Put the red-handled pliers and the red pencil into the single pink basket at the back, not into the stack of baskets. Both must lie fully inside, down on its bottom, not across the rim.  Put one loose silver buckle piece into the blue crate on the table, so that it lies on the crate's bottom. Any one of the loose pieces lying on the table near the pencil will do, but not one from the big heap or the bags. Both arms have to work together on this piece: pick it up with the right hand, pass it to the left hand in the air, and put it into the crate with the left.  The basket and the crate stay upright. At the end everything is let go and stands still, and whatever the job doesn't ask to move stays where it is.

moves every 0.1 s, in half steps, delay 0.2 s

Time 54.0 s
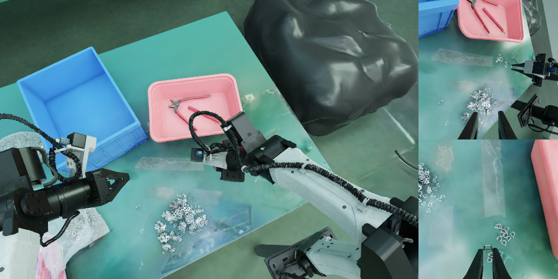C567 R505667302452586514506487599011 L454636287553571547580440499023

R440426513534458543500 L580528554518530455500
R446430513531462541500 L577524547516526461500
R456438510526470534500 L565516537514520467500
R460444508523474529500 L557510528510512475500
R464452507518478525500 L549510522505506481500
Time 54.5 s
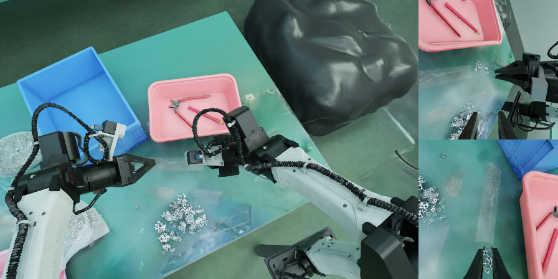C567 R496660304432573512489473596011 L467644298574553541564425483023

R467456509517482524500 L545512518503504484500
R468458510515484520500 L540510517500504487500
R474460510513488519500 L528508513500504487500
R474458513513490516500 L524510509499504489500
R471454513511492514500 L525514505498504490500
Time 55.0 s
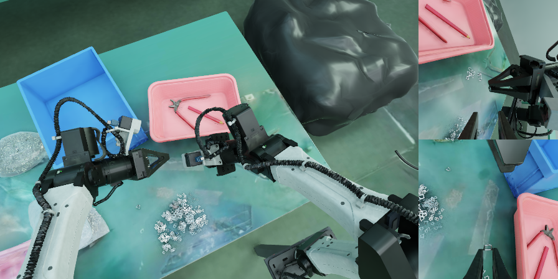C567 R492658304425566509482467593011 L474646302578548541559423478023

R470452514513492513500 L527516501496504489500
R466448516513494513500 L529516503495504491500
R463444517513494513500 L526516503496504492500
R467448515511494514500 L522516502496504492500
R471452510511494512500 L516516500496504492500
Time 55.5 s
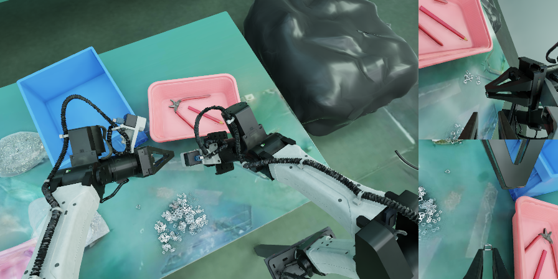C567 R491657305424565509481466592011 L477647304578547541558422477023

R474456507510494510500 L513516497495502493500
R474456507508494512500 L511514496495502493500
R477456507508494512500 L511514496495504493500
R477458507508494512500 L511512496497504495500
R477458507508494512500 L511512496497504495500
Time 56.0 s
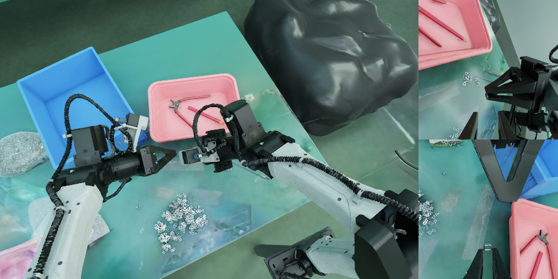C567 R490656305424564509481465592011 L478647304578546542558422478023

R477458507510494510500 L511512496497504495500
R477458507510494510500 L511512496497504495500
R477458507510494510500 L511512496497504495500
R477458507510494510500 L511512496497504495500
R477458507510494510500 L509510495497504495500
R481464505508496509500 L509506495497504495500
R487478500505496507500 L505500497
R493486499503498505500 L505498497
R494488501 L505496497
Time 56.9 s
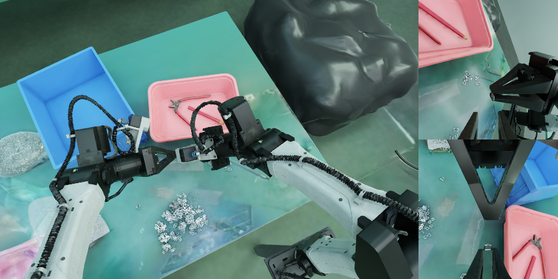C567 R487652306422562509480462590011 L479649304579546540557421478023

R496488502 L505496497
R496488502 L505496497
R497490500 L505496497
R496488502 L504496495
R497490500 L504496495
R497490500 L503498497
R497490500 L503498497
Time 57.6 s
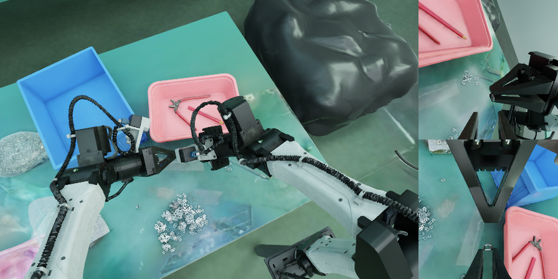C567 R487652306421561509480462590011 L479649304579546540557421478023

R497490500 L503498497
R497490500
R497490500
R498492499
R500494500
R500494500
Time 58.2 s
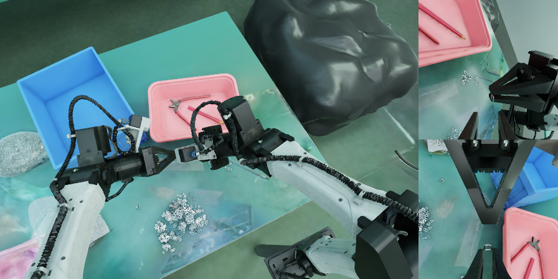C567 R487651306421560509480461590011 L479649304580545540556420478023

R500494500
R501494498
R501494498 L510504503
R500494500 L518506507
R500494500 L516504508
R500494500 L512506510
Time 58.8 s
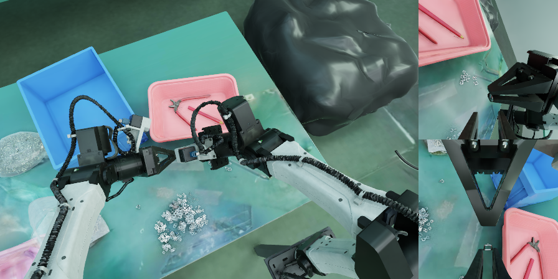C567 R487651306421560509480461590011 L481649304581545539555420477023

R501494498 L506508512
R501494498 L506508512
R500494500 L507510513
R500494500 L506508512
R501494498 L504508514503494503500
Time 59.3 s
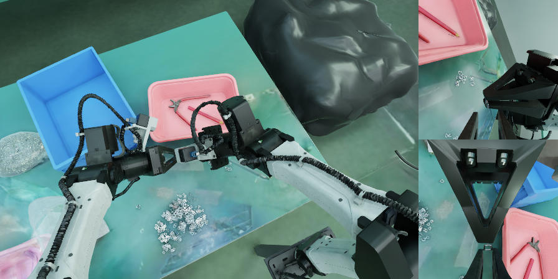C567 R487651306421560509480461590011 L484649304582544537554419477023

R500494500 L501510514502494504500
R501494498 L500508513502494504500
R500494500 L499506514502494504500
R500494500 L499508514502494504500
R500494500 L499508514502494504500
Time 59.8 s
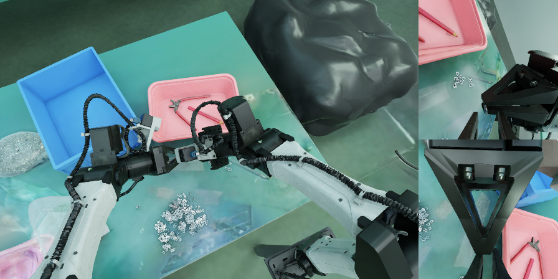C567 R487651306421560509480461590011 L485650305582543537553418477023

R500494500 L500510513502494504500
R501494498 L496510512501494506500
R501494498 L496508512502494507500
R501494498 L496508512502496507500
R501494498 L494508511502496507500
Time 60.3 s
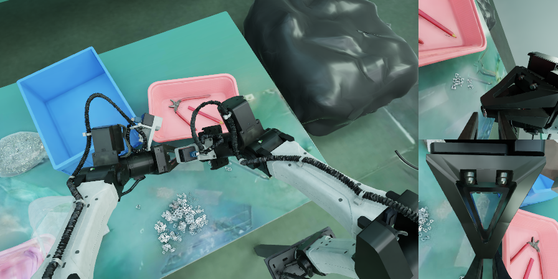C567 R487651306421560509481460590011 L486650305582543538553418477023

R501494498 L496508512502496507500
R501496498 L497508510502496507500
R501496498 L494508511502496507500
R501496498 L494508511502496507500
R501496498 L496508512502496507500
R501496498 L496508512502496507500
R501496498 L494508511502496507500
R500496500 L494508511502496507500
L496508512502496507500
L496508512502496507500
L494508511502496507500
L494508511502496507500
L496508512502496507500
L496508512502496507500
L494508511502496507500
L494508511502496507500
L497508510502496507500
L496508512502496507500
L496508512502496507500
L494508511502496507500
L494508511502496507500
L494508511502496507495
L496508512502496507495
L496508512502496507494
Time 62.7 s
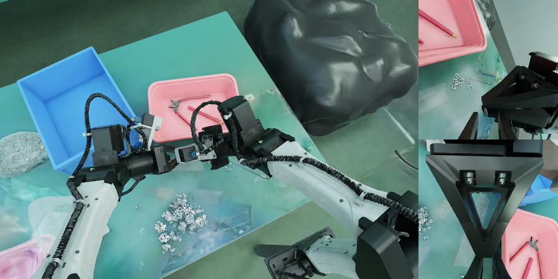C567 R487651307421560510481460590011 L486650305582543538553418477022

L494508511502496507494
L495508509502496507494
L497508510502496507495
L494508511502496507495
L495508509502496507495
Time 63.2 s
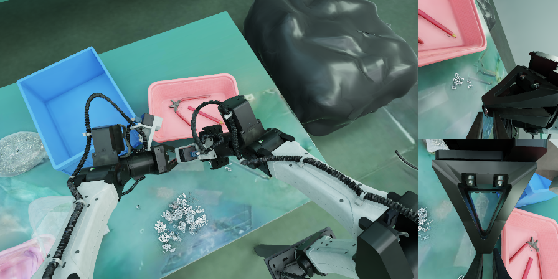C567 R487651307421560510481460590011 L486650305582543538553418477011

L497508510503496505495
L497506510502496504500
L497506510502496504500
L498506509502496504500
L497506510502496504507
L497506510502496504500
L497506510502496504500
L497506510502496504500
L497506510502496504500
L497506510502496504500
L497506507502496504500
L497506507502496504500
L497506507502496504500
R500500497498500499540 L497506507502496504500
R500500497498500499540 L497506507502496504500
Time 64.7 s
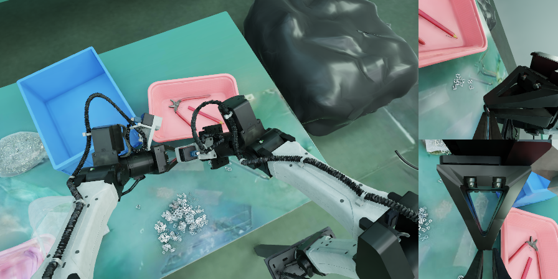C567 R487651307421560510481460590011 L486650306582543538553418477003

R501502498498500499531 L498504506
R510506510501506496510 L496502502
R521506515501508493505 L485494496
R529502516502510491500 L476484491
R539498516500514490500 L453470488501498506500
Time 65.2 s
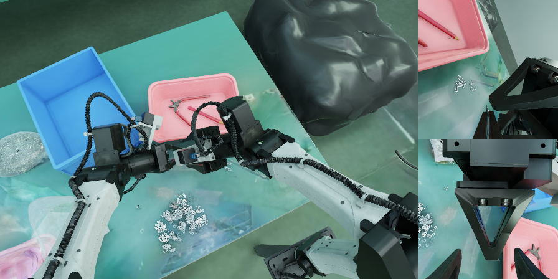C567 R485649304418557506479460589059 L486651307581544539555419477003

R546500514497516487500 L432456486501500511500
R554506516490524484500 L411450502507498523500
R559514517484528482500 L404456510508500535500
R559518517478536480500 L414484507502500545500
R559522519475542480500 L423504502497500549500
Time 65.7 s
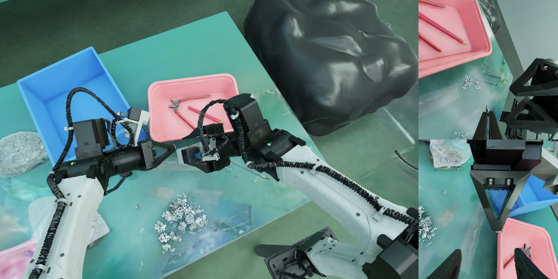C567 R487643304416554508482457589059 L477645308577548542560424475003

R558524524472546477500 L425510501494500552500
R561528529473550476500 L421508505497498554500
R564532532472552474500 L416504509499498556500
R565528535473554473500 L412502506499496556500
R566526536473554473500 L410500509500496557500
